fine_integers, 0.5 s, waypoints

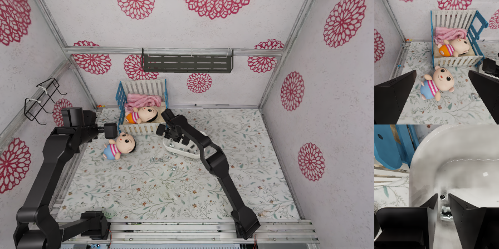R 459 21 36, 29 20 -94, -24 -93 -28, 17. L 348 303 287, 77 -1 -63, -1 -100 1, 86. Camera -126 -65 881, 63 0 -77, -1 -100 0
45896,2114,3586,-28407,4127,-3809,1658,34825,30290,28742,28274,-55,13398,8600

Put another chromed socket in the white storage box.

45765,2095,14200,-27406,3950,-5050,1803,34818,30248,28772,28266,-87,13413,8600
